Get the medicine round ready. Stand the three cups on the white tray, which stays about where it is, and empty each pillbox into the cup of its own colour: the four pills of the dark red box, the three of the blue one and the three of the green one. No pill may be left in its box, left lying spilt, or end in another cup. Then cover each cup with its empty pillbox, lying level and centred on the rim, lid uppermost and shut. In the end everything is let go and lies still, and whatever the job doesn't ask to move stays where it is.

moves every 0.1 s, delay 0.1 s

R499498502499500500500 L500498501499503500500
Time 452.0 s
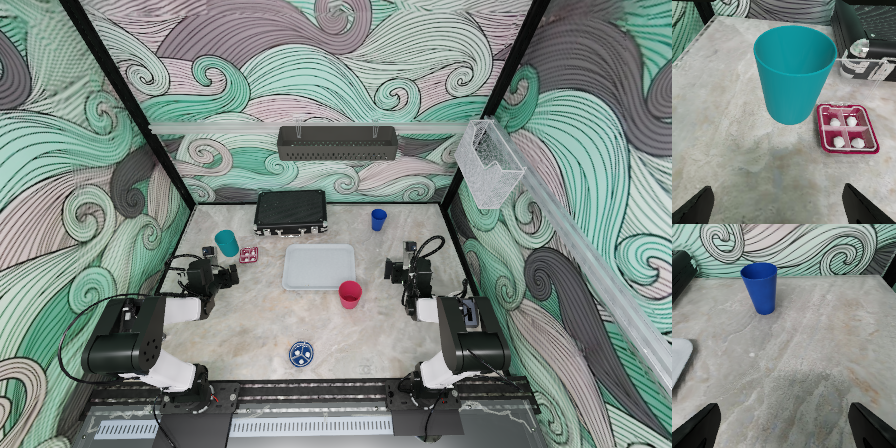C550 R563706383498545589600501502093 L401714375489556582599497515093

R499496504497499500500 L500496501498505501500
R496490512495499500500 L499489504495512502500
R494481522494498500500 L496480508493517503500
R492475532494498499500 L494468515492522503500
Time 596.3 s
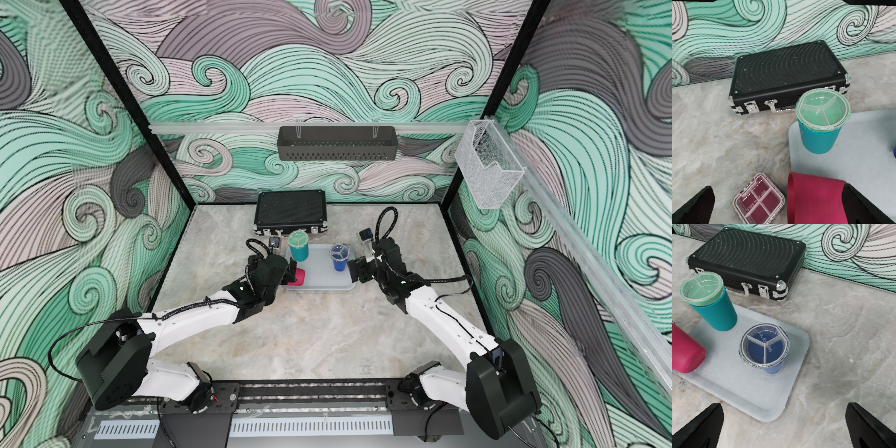C550 R524684371468560573591498541089 L450686368503547588599512490092

L481502478492530497500
L483508475491530497500
L484514472491530498500
L486517471491529497500
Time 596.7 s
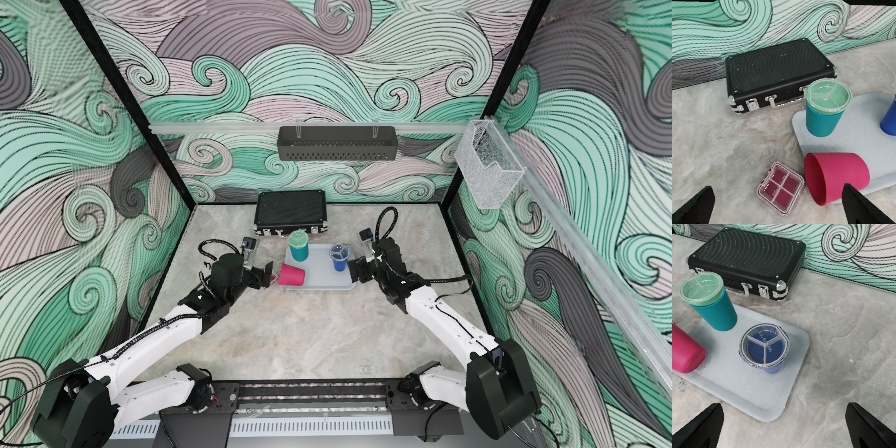C550 R524684371468560573591498541089 L438683364521550584595507471092

L491517472491528497500
L497514475493525497500
L502512478494523497500
L503511479495520496500
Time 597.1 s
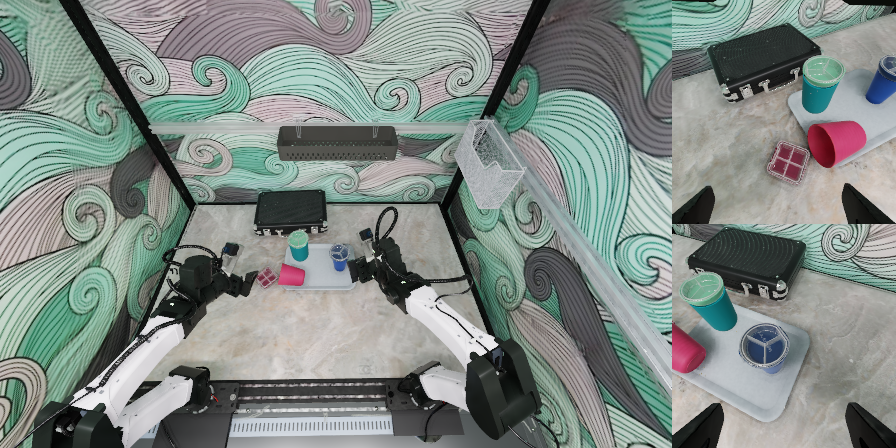C550 R524684371468560573591498541089 L431686359536554576589504455092

L502509482495517496500
L502507484496515496500
L503506486497513496500
L504503489498511496500
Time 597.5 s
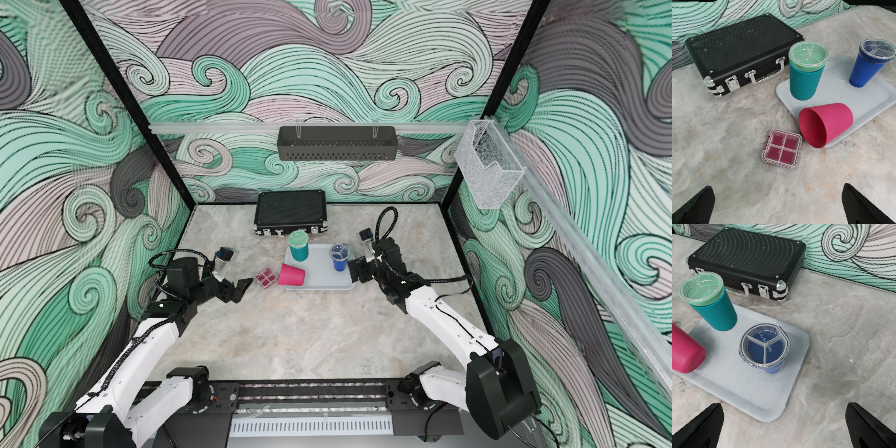C550 R524684371468560573591498541089 L428688355544556570584500446092

L504502490499510496500
L502501491499510497500
L500500492499509497500
L502500493499508497500
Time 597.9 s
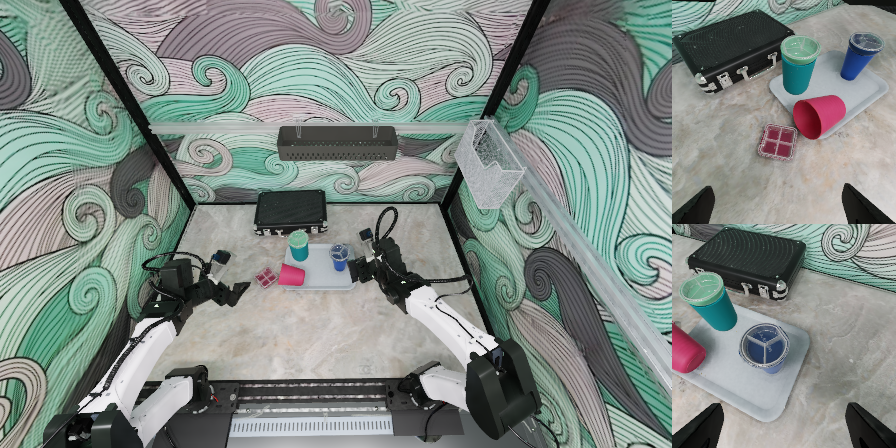C550 R524684371468560573591498541089 L427689353548557567582499442092

L505498495499507496500
L507496497500506496500
L506495499500504496500
L505494500501503497500
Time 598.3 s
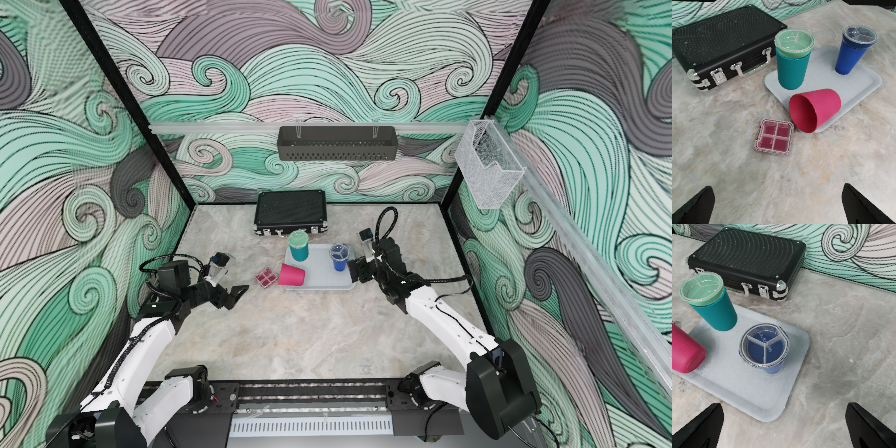C550 R524684371468560573591498541089 L427690352550557565580498440092

L505494500501503497500
L504495501501503497500
L502495501
L501497501
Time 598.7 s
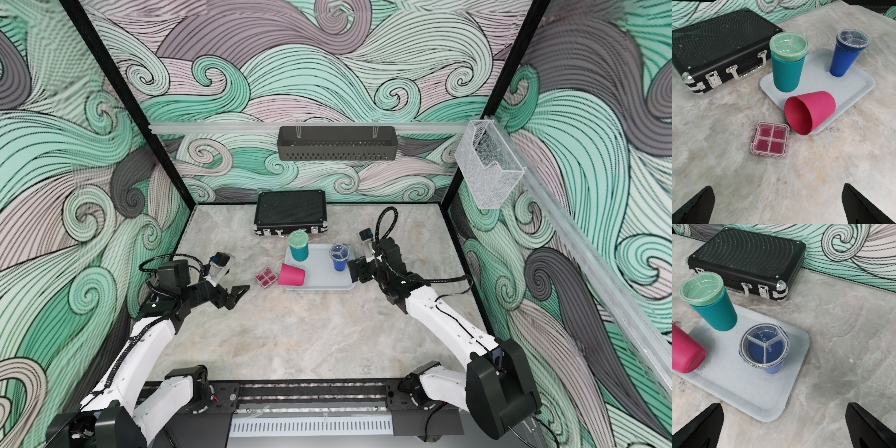C550 R524684371468560573591498541089 L428689352553556564578496438092

L500498500
L500499500
hold
hold
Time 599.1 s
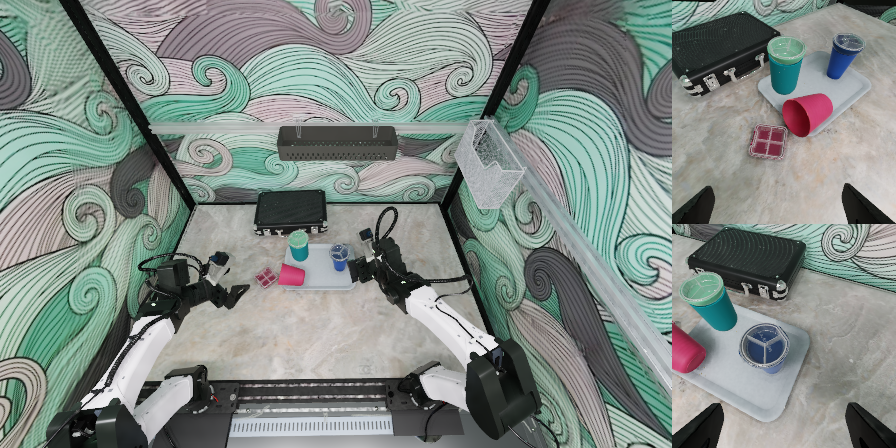C550 R524684371468560573591498541089 L428688352554555563578496437092

L500498501500502501500
L500497501500504501500
L503495503499510502500
L506496504498515502500
L512499507498521503500
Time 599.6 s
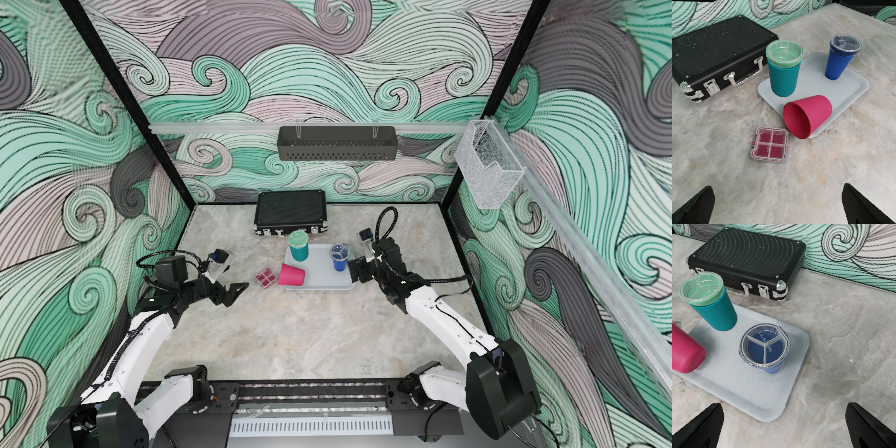C550 R524684371468560573591498541089 L428686354558556560573497432092

L516502508498524503500
L521508509497526503500
L525511510497527503500
L528516511498528502500
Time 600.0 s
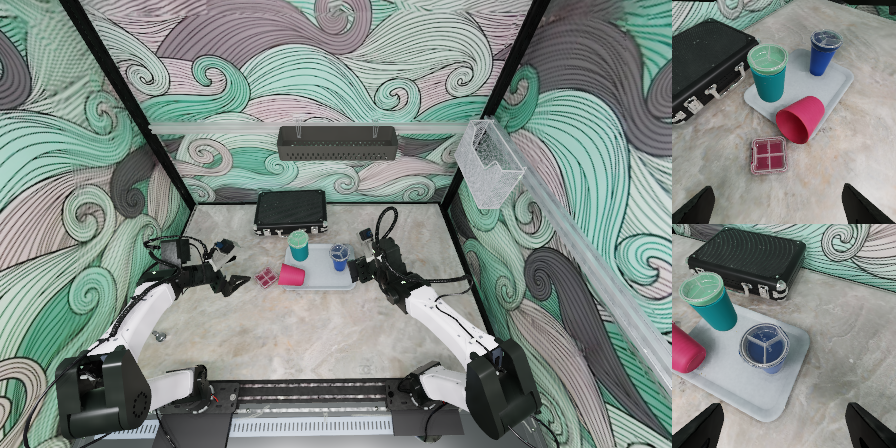C550 R524684371468560573591498541089 L432686361567559545557498418092

L530519511498528502500
L530522511497527502500
L529523510497527502500
L521517502498520501500
